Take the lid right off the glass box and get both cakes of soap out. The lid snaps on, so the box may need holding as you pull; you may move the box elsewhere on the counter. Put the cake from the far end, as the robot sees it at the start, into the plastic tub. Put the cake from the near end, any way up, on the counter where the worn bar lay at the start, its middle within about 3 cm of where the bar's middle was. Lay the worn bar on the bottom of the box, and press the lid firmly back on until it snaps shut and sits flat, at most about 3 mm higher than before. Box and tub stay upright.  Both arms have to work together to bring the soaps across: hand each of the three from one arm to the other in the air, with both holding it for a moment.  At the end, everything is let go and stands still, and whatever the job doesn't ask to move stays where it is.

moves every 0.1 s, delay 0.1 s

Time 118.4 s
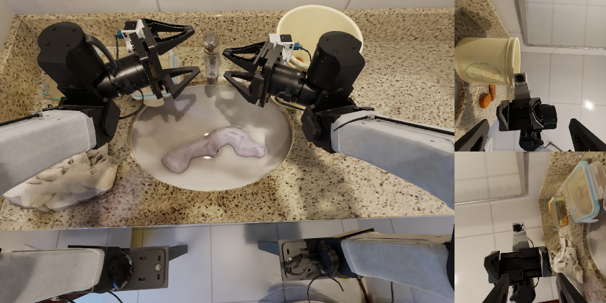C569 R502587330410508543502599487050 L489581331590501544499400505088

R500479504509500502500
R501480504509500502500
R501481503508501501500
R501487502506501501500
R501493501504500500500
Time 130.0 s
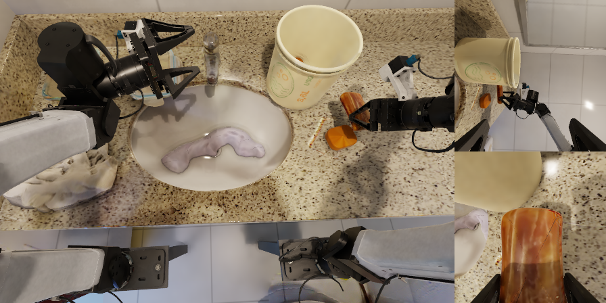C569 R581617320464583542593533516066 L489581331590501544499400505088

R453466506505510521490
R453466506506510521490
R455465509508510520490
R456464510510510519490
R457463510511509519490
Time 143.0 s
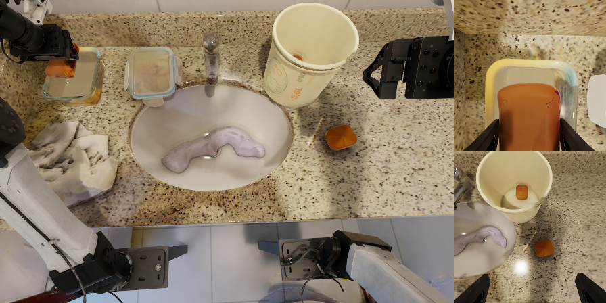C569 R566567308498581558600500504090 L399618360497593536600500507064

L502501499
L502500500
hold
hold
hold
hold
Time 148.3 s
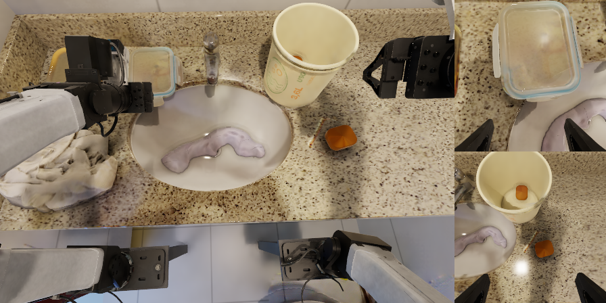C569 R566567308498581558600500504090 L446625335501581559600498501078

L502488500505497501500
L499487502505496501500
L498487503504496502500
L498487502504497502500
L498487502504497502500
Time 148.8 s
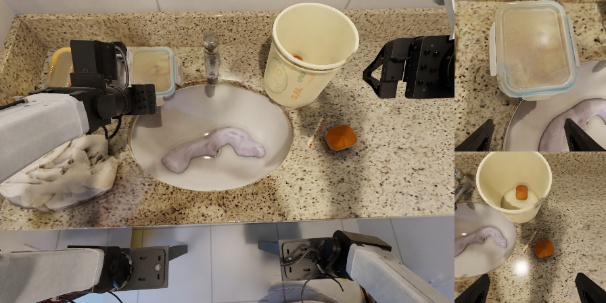C569 R566567308498581558600500504090 L448625335500580560600498501078

L498488502504497501500
L498489502504498501500
L499494501
hold
hold
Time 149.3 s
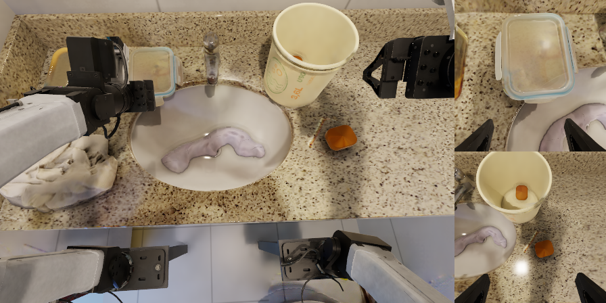C569 R566567308498581558600500504090 L447621336498577563600499504078

L500502499
hold
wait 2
L505511498504499500500
L511521497510497501500
L515528496513495501506
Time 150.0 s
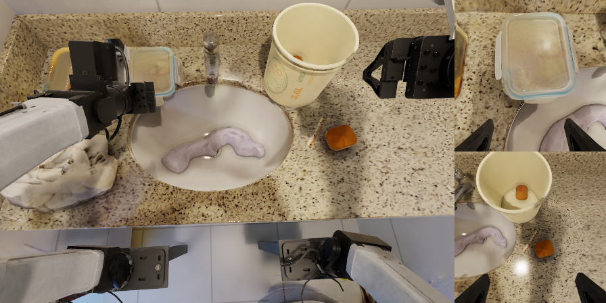C569 R566567308498581558600500504090 L448626333497576564600500504078

L515524502517494501506
L508513511518493500500
L504507513516493500500
L500501517513495500500
L499500520509496500500
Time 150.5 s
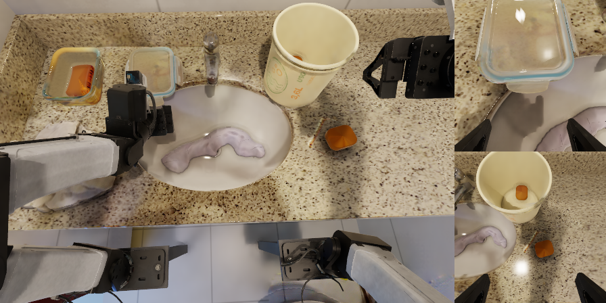C569 R566567308498581558600500504090 L453634332494567574600500508084

L497505520505497500500
L497509519
L497508521
L498506521
L497504518
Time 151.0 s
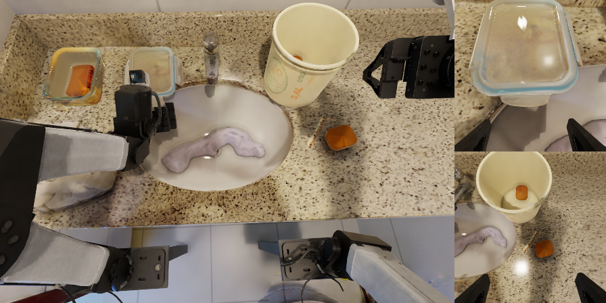C569 R566567308498581558600500504090 L454638336493564576600500509084

L496504516
L496504515
L497504514
L497506513
L497507513
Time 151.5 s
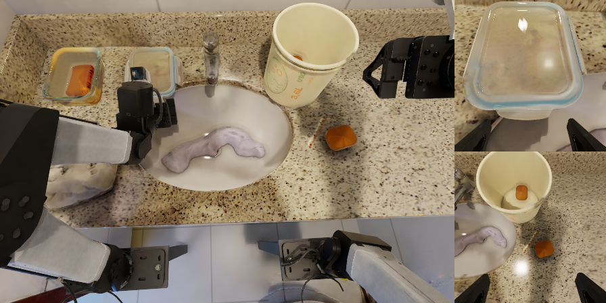C569 R566567308498581558600500504090 L453639340492563577599500510084

L497507511
L497508508
L498508505
L498508504
L498508503
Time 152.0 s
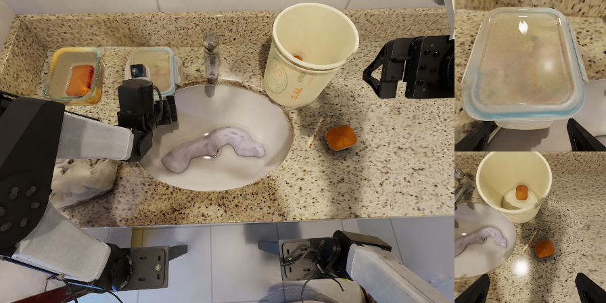C569 R566567308498581558600500504090 L453639342492562578599499511084

L498508503
L498508502
L499508499
L499508497497501500461
L500508496497501500461
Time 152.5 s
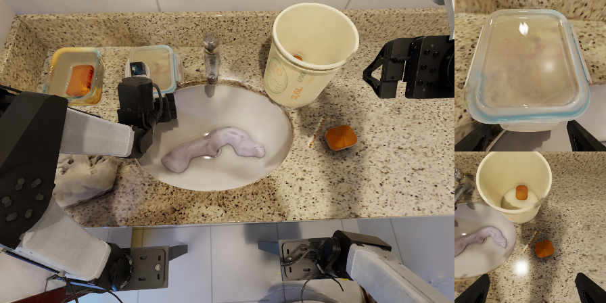C569 R566567308498581558600500504090 L452639344491561579599500511066

L502507495497501499479
L501507495497501500489
L501507495497501500489
L501507495497501500489
L501507495497501500490
L501507495497501500490
L501507495497501500490
L501507495497501500490
L503493496497501499490
L505480497497500497490
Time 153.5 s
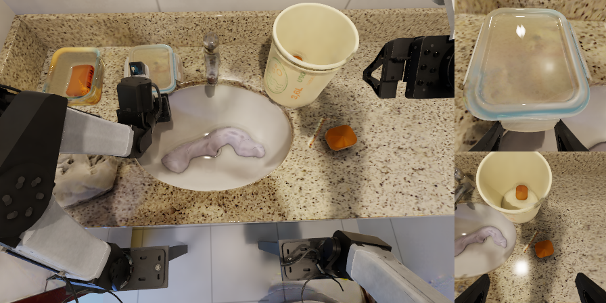C569 R566567308498581558600500504090 L452639344491561579599500511056

L505459498504500498490
L504439500513500499490
L502419507525500501490
L501409509531499502490
L501428509526499503490
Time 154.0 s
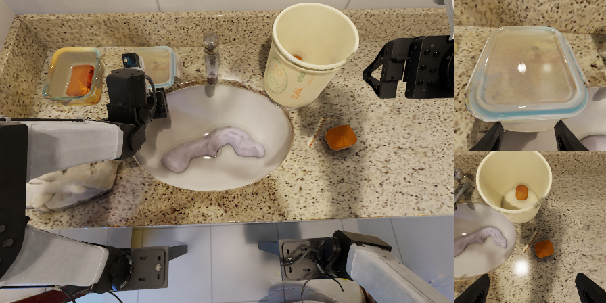C569 R566567308498581558600500504090 L453626341494557582600498509056

L491435510525499503490
L480440508524499503490
L468450503521500502490
L460454502520501501490
L459459501518503501490
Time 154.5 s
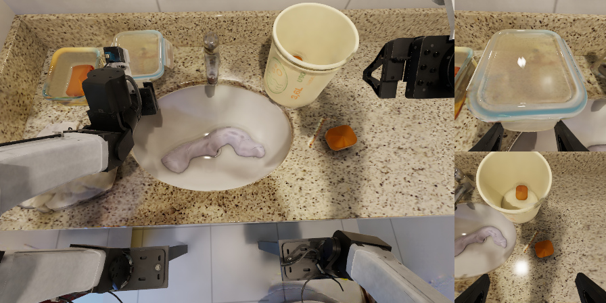C569 R566567308498581558600500504090 L444619340491548587599498511056

L463463500517505502490
L466464501516507502490
L467463502517508503490
L467463502517509504490
L467466501516509505490
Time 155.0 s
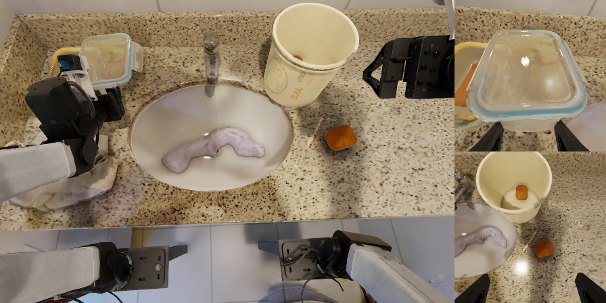C569 R566567308498581558600500504090 L425619337493546588599494511056

L468471501514509505490
L469475501513509505490
L480473505513508506490
L483468509514508507490
L483463512515508509490
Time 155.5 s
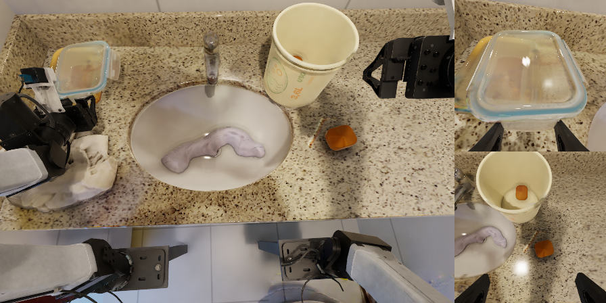C569 R566567308498581558600500504090 L412623332498546589599490508056

L486462513515507509490
L483465511514505509490
L486467510513505509490
L488467511512504509490
L486467510512503509490
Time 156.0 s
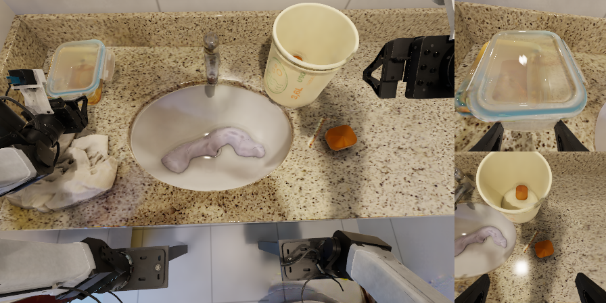C569 R566567308498581558600500504090 L407622332501544590599490504056

L487468510512504509490
L486471509511503508490
L489472510510503508490
L490471510510503508490
L489471510510503509490
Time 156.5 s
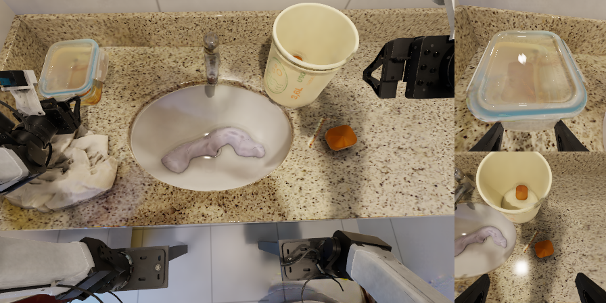C569 R566567308498581558600500504090 L405621332502542591599490502056

L487472508510503508490
L487474507509503508490
L491474508509503508490
L494473509509502508490
L496473510509502508490
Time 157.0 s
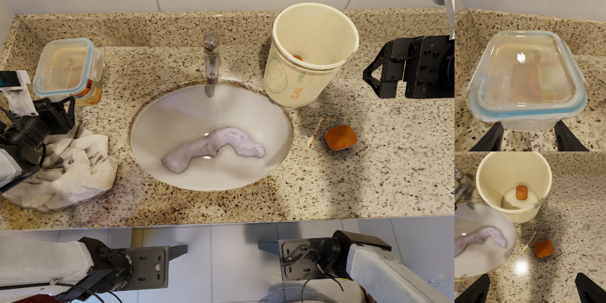C569 R566567308498581558600500504090 L402621331503542591600490501056

L496473510509502508490
L496473510509502508490
L496473510509502508490
L496475509509502508490
L497478507508501507490
L498483505506501505490
L499487503504500503490
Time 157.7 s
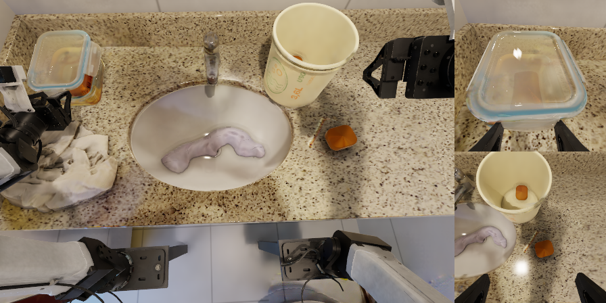C569 R566567308498581558600500504090 L401617333502536593600496500056

L499491501
L499495500
hold
L500502499
L500502499
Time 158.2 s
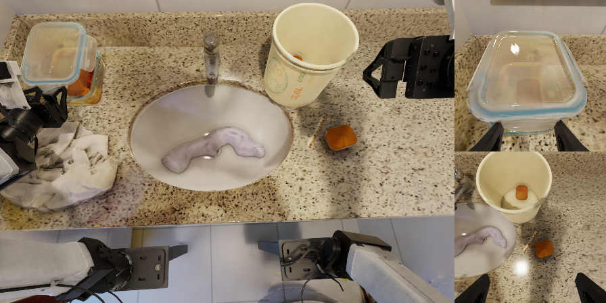C569 R566567308498581558600500504090 L400614334501534594600498499056

L500502499
L500502499
L501502499
L501502499
L500502499
L500502499
L500502499
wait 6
L501500500494501500490
L501501500489501500490
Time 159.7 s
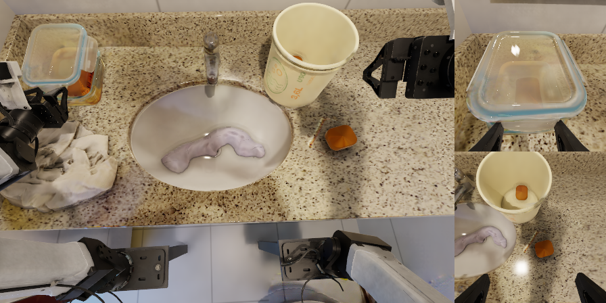C569 R566567308498581558600500504090 L400615333502535594600497499056

L500500501484501500490
L501504500480501501490
L503511497478501500490
L504517494478500499490
L504520491483500499490
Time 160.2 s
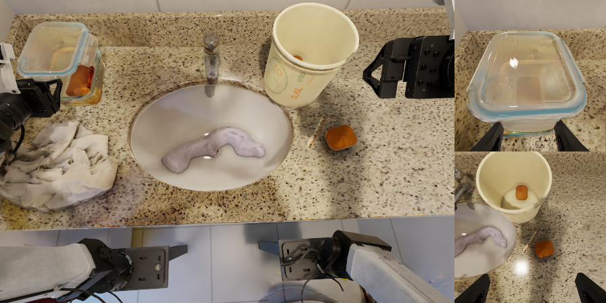C569 R566567308498581558600500504090 L400611336503550587600498498056

L503519492488499499490
L502519493492500500490
L501518496495500501490
L501520497496500501490
L501524497496500500490
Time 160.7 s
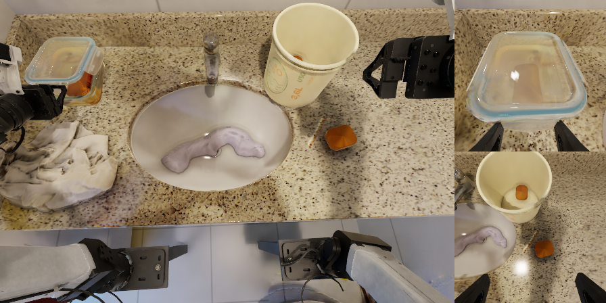C569 R566567308498581558600500504090 L400614334503557582600497499056

L501527497496500500490
L501529497495500500490
L501529497495500500490
L501527497496500500490
L502526497496500500490
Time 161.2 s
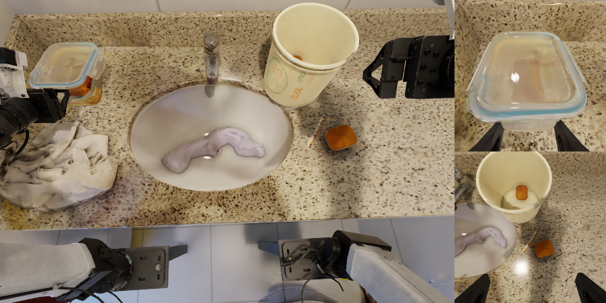C569 R566567308498581558600500504090 L400618333503558581600496499056

L502526497496500500490
L502524497496501500490
L502523496495501500490
L503522495495501500490
L503521495495500499490
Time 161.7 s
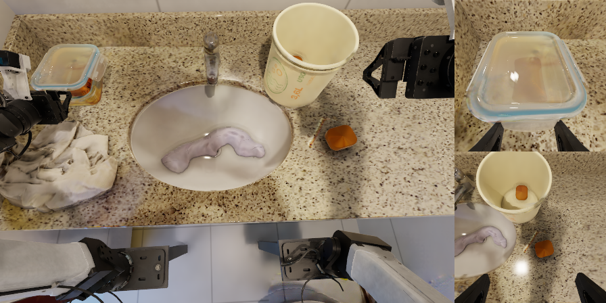C569 R566567308498581558600500504090 L400620334502558581600498499056

L503521495495500499490
L504521495495500499490
L504520495495500499490
L504514496496500499490
L503506499
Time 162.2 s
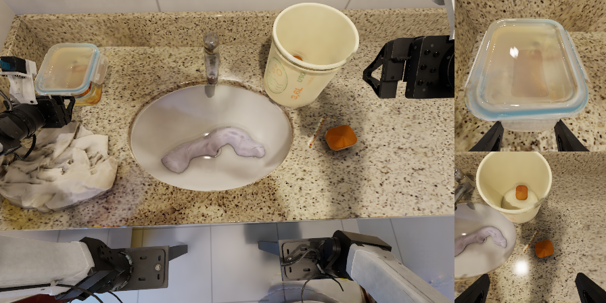C569 R566567308498581558600500504090 L400625332502561579600497499056

L502501500
hold
hold
hold
L501500499500501499514
L501500499500501499514
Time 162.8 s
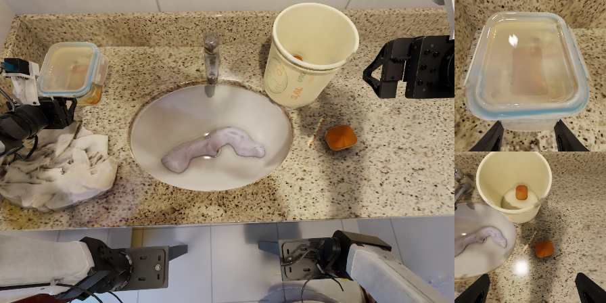C569 R566567308498581558600500504090 L400625332502561579600498499059

L501491491498500499518
L500482483497500499508
L499472486492500500500
L498462494488499501500
L495466509482499502494
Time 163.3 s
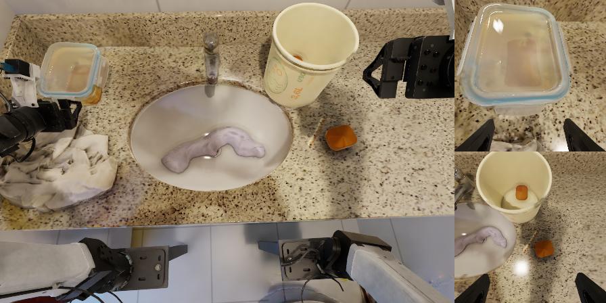C569 R566567308498581558600500504090 L402620330505567574600496497076

L496477515476497502494
L499495518471497501490
L499513517467495499493
L497519513467494499490
L495515510469493500494
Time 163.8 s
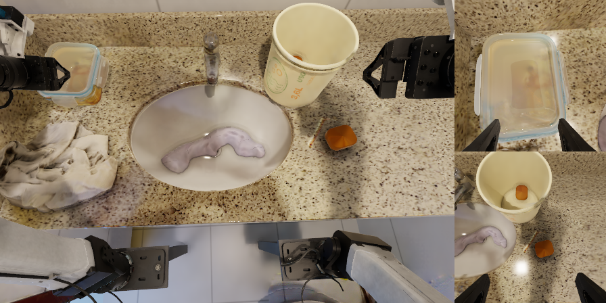C569 R566567308498581558600500504090 L401613345504584555600499495061

L495509508472493500492
L495506506474493501495
L496506503476494500493
L497507500477494500500
L498509496479494500495
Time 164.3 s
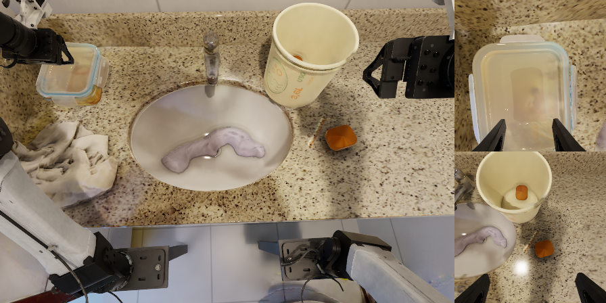C569 R566567308498581558600500504090 L400615356502594533600499496050

L498510494480494500500
L499516489483494500500
L499521486487495500500
L499523481489495500500
L498520485493495501500
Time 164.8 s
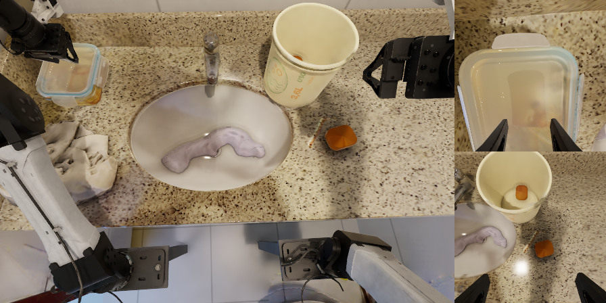C569 R566567308498581558600500504090 L401621356503598518600498498047

L497516488496496502500
L498518486497496501500
L499522484496496501500
L500527482494496500500
L500530479492496500500
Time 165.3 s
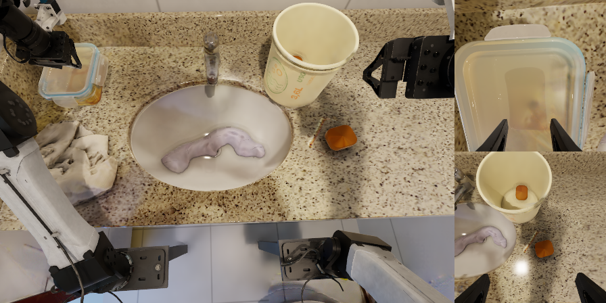C569 R566567308498581558600500504090 L401622356500597523600500498047

L501531478491496499500
L501531477491496499500
L501531477489496498500
L501533476488496498500
L502536474487496498500
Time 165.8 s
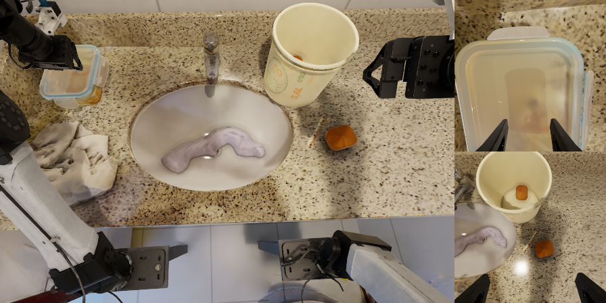C569 R566567308498581558600500504090 L401623356499596527600502498047

L503538473487496497500
L503540471486496497500
L503540471485497497500
L503540471485497497500
L503540471484497496500
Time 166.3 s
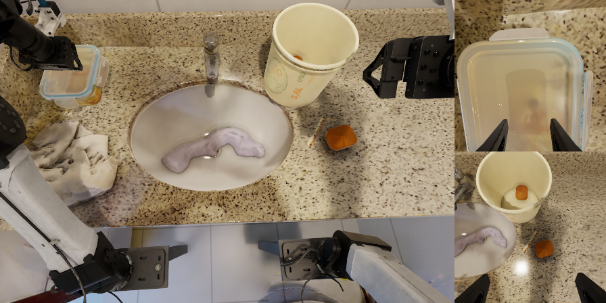C569 R566567308498581558600500504090 L401623356498595530600503499047

L503540472484497496500
L503540471483497496500
L503540471483497496500
L503540471483497496500
L503540471483497496500
L501524478483497496500
L498508484483497496500
L497493487484497496500
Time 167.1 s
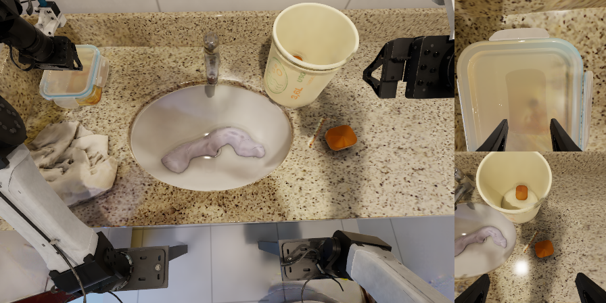C569 R566567308498581558600500504090 L401623356499596526600501499047

L496479489488497498500
L499466478495497499514
L502459469500497500514
L506455456505497500524
L506441456512497501517
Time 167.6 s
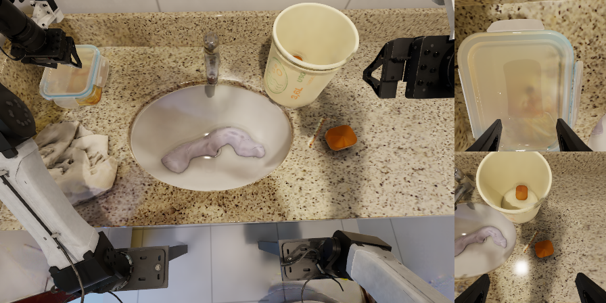C569 R566567308498581558600500504090 L404617349503598518600497499068

L503430459519497502526
L501428464523497503518
L500450478517498502510
L498472491511499501500
L496490502505499500500
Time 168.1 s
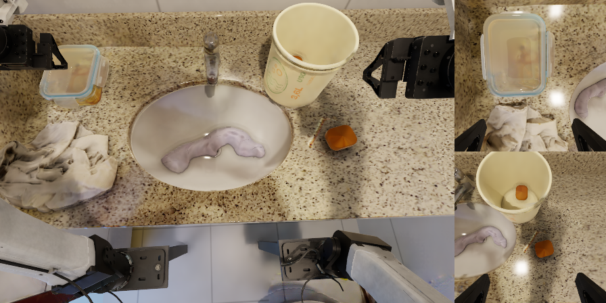C569 R566567308498581558600500504090 L406595335501593537600499500094

L496499500
L495499499
L495499499
L495499499
L497499499
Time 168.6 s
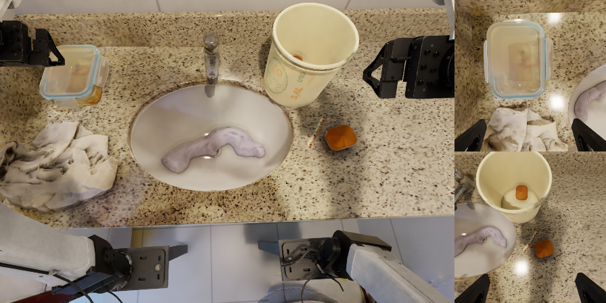C569 R566567308498581558600500504090 L406595336501592538600499501094

hold
hold
hold
hold
hold
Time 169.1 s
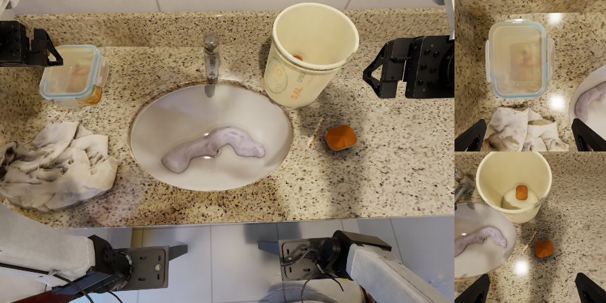C569 R566567308498581558600500504090 L405595336501592538600499501094

hold
hold
hold
hold
hold
